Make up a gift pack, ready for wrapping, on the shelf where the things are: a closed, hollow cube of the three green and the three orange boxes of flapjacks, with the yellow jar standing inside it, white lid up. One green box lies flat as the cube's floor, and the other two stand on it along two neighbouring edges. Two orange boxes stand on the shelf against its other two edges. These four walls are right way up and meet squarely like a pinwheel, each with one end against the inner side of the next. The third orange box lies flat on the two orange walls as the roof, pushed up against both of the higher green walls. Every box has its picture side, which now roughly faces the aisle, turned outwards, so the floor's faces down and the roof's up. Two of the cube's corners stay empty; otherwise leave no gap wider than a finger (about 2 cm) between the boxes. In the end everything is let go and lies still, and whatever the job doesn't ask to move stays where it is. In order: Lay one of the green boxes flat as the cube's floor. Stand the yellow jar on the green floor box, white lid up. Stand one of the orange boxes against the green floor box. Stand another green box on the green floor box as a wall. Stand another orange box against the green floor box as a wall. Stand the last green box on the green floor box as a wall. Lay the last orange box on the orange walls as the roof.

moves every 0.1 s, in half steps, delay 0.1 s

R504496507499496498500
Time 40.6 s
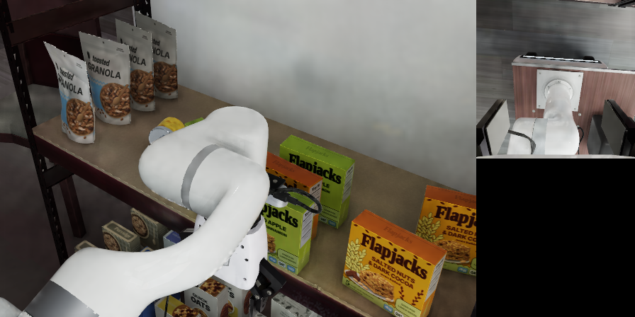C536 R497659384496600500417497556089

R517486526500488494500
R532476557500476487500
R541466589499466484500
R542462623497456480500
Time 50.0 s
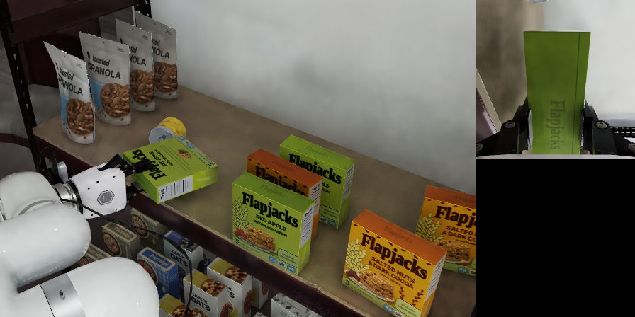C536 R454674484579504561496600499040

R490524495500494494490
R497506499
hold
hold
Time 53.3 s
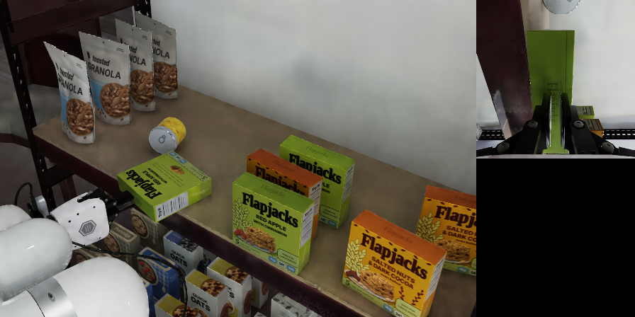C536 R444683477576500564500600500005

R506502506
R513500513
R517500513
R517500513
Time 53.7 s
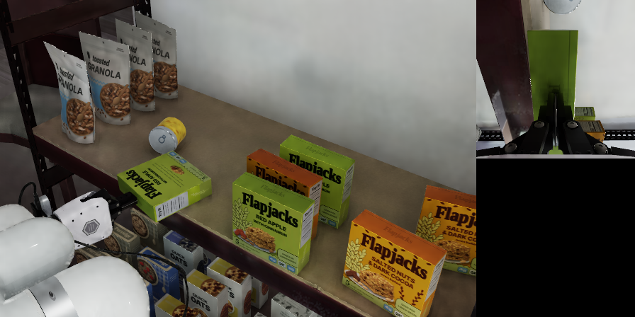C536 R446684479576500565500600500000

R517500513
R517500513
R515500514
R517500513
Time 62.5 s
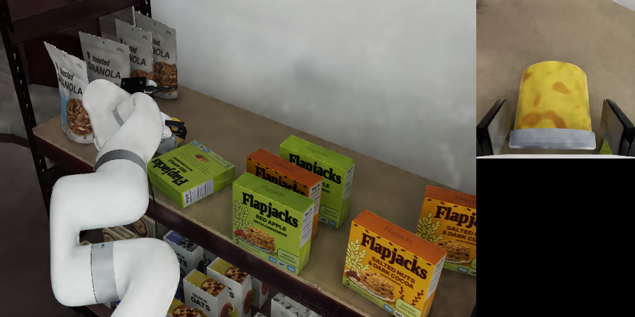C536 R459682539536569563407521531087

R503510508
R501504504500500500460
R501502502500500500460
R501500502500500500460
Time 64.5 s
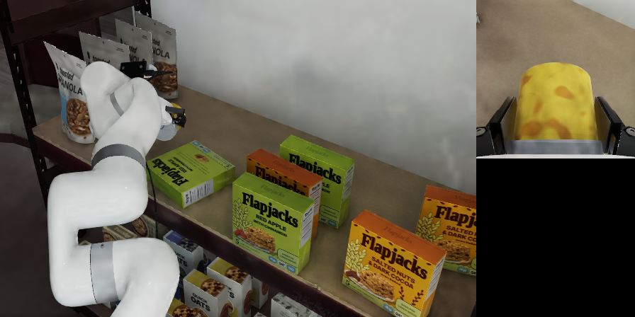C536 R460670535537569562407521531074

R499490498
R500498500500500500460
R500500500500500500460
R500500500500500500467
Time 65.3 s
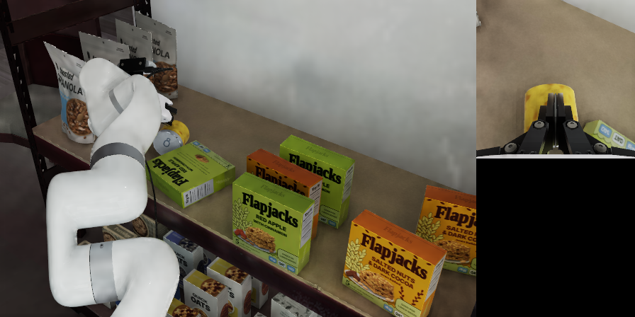C536 R460668535536569563407521531000

R493494492502502499540
R488488485504506499540
R483482481504506499540
R485482480504504499540
R483484482504506499540
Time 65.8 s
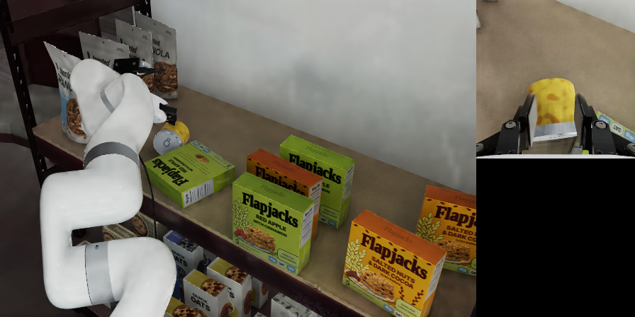C536 R458666531540567563409521536051

R483484482506508500537
R479490482508510499522
R481494481508512497510
R477498483509514497500
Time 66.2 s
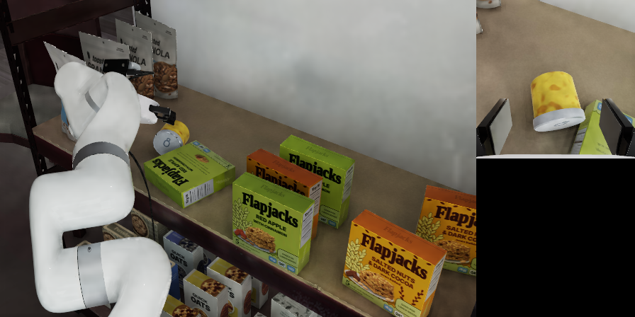C536 R454664528546563563412519544087

R478502484511516496500
R476504485511516496500
R476504485511518496500
R476506485511518496500
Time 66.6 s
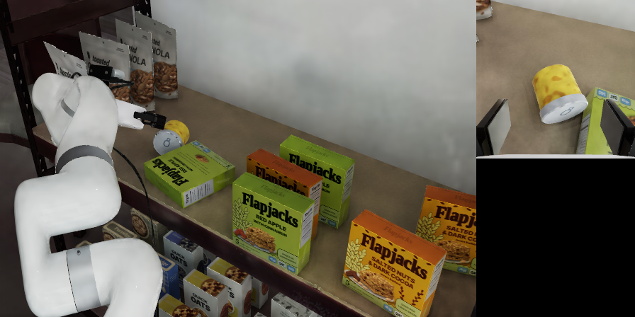C536 R450664525554557562419517556087

R476508487509516497500
R485506493506508498500
R485504494506508498500
R486504490508514499500
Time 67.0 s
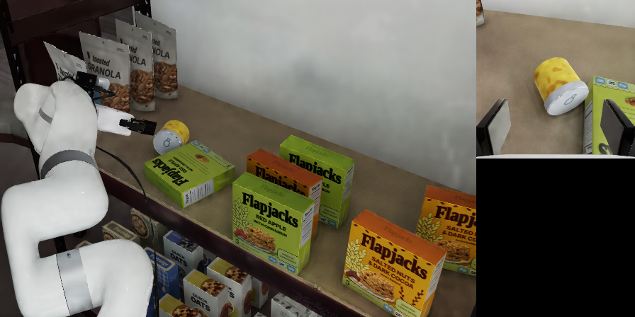C536 R447665522563551559426514566087

R480504492508510499500
R485506494506508498500
R489504493506510498500
R487504494506510498500
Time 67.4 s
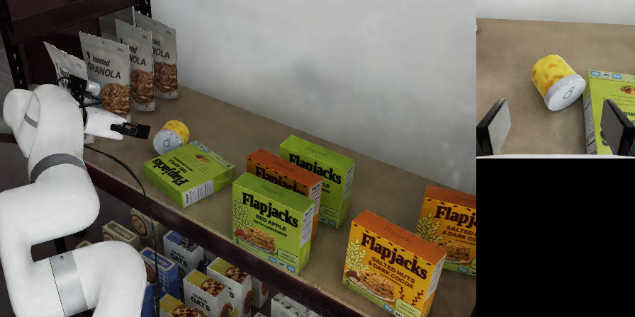C536 R444665520568547556432511573087

R487506494506508498500
R488504496506506498500
R490504495504506499500
R492502496504506499500
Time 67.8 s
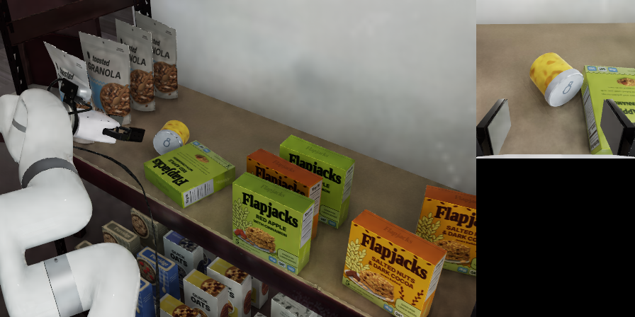C536 R442665519571545554436509576087

R492504496504506499500
R492504496502506499500
R491504499502504499500
R494502500
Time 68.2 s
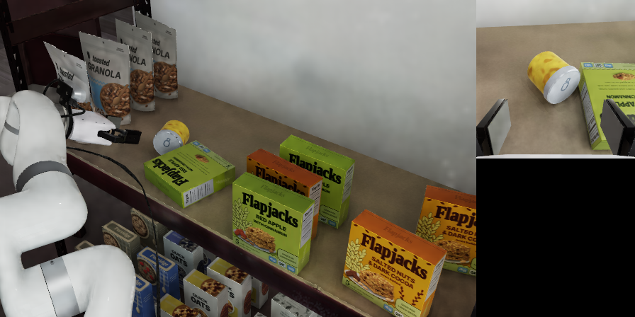C536 R441666518574543552440507579087

R495502498502504499500
R497500497
R493504498502502499500
R495502498504504499500
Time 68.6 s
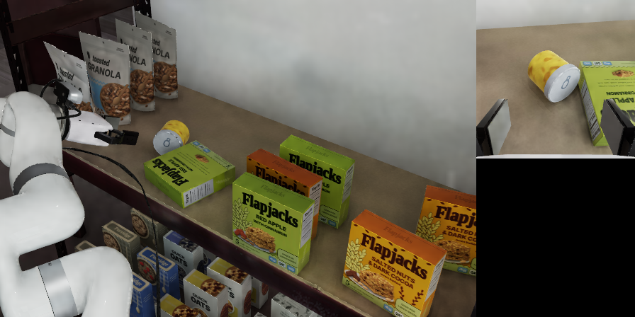C536 R440666517575542551442506581087

R495502498
R496504499502504499500
R497502497
R493504498502502499500
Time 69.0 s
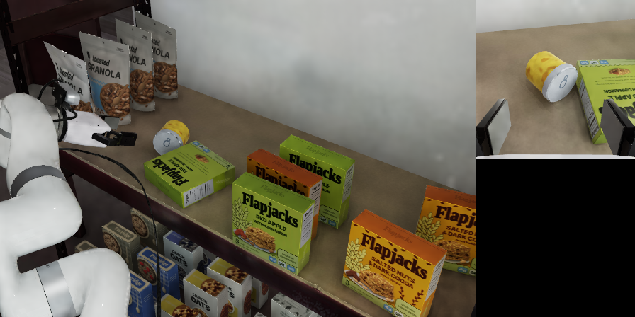C536 R439666517577541550444505583087

R495502498502504499500
R495502498
R494504500502502499500
hold
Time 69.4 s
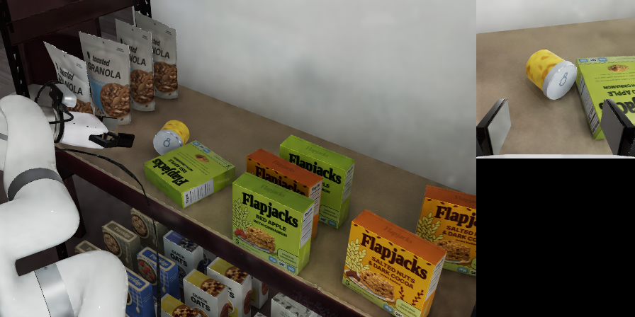C536 R438666516578540548446504584087

hold
hold
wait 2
R510502505496492499500
R520504510490484501500
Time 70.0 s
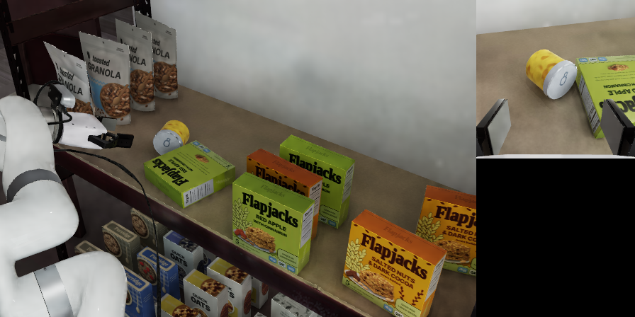C536 R438667517577540549445504583087

R530498509487482505500
R529492509489482504500
R529496509488482502500
R527498510488480502500
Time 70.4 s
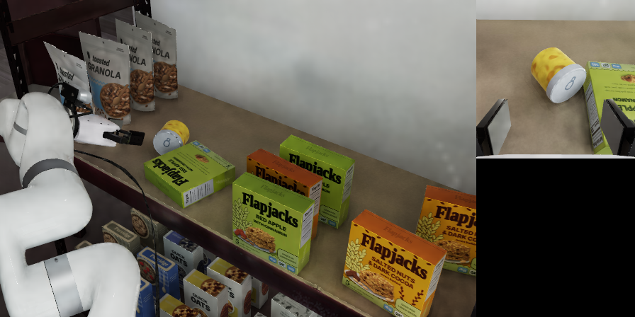C536 R443668520568547556432512572087

R529498509489480504500
R528498507489482504500
R529498509489482504500
R527500510487482505500
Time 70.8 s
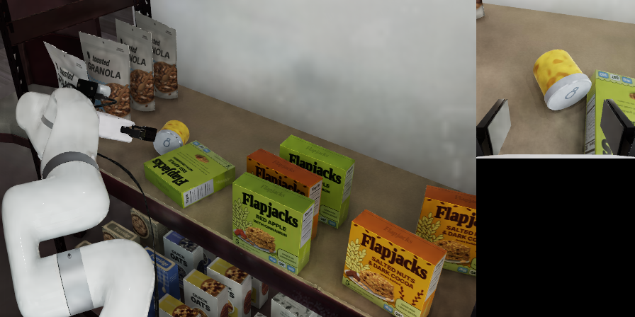C536 R448669523557554562421516559087

R529500511488482502500
R525500512489480504500
R527504510489482504500
R527500512489482504500
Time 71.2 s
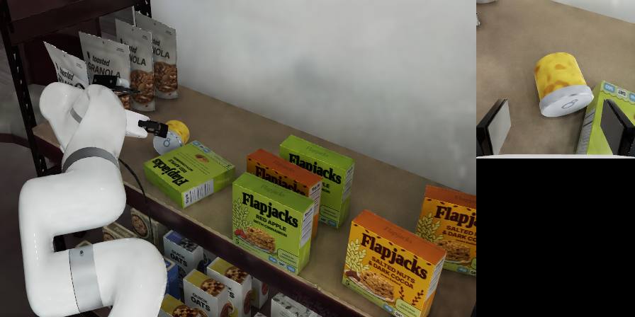C536 R452670525548561563414519547087

R525504512488482502500
R528502514490484501500
R522506514491486503500
R520510516492490503500
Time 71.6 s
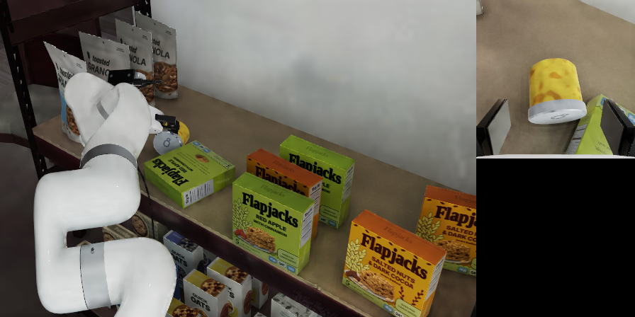C536 R458670528537568564407521532087

R517518518496494501500
R513520519
R510522518
R510522518
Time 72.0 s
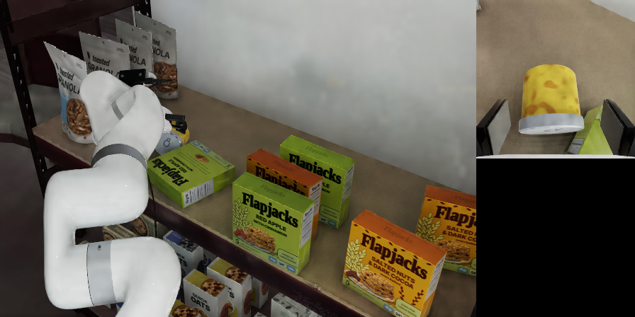C536 R460673531535569563407521529088

R511524519
R510522518
R506516511
R499512511
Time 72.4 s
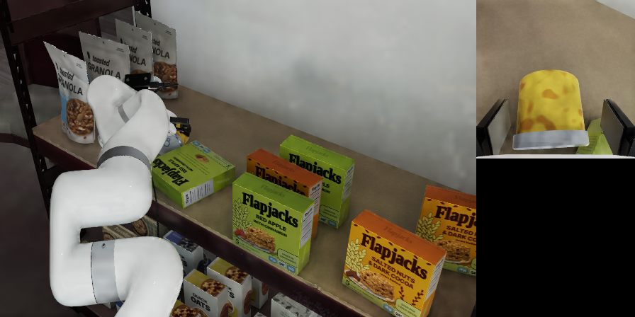C536 R462678534535569563407521529088

R494510515
R496512514
R491510510
R486504507
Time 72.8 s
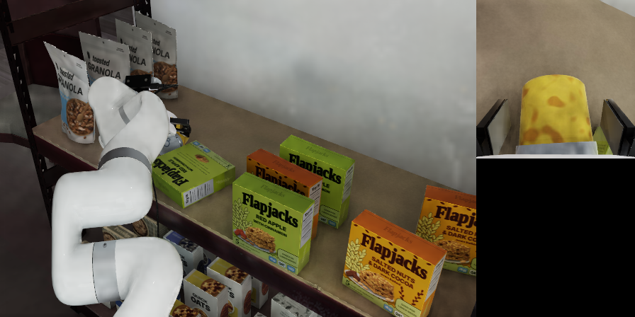C536 R461679537535569563407521529088

R483502506
R489502504
R491504503
R489504504
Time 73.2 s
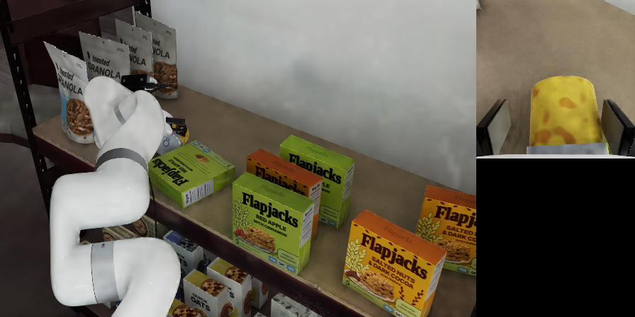C536 R459679538535569563407521529088

R489506504
R491506503
R492504503
R494502502
